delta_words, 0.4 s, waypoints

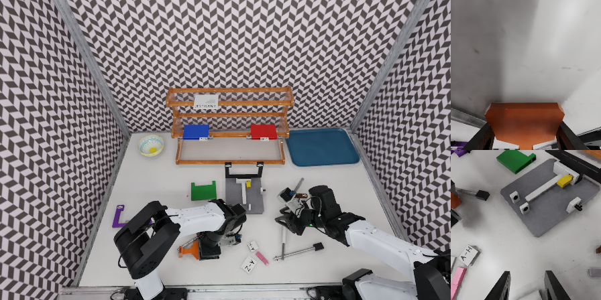R 179 799 349, -67 66 35, 58 15 80, 38. L -101 858 257, -35 93 -6, 18 1 -98, 64. Camera 875, -2 77 64, 100 2 0

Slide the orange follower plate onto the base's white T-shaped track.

R right 0 ccw 1 open 1 L right 1 up 10 tipaway 0 close 41
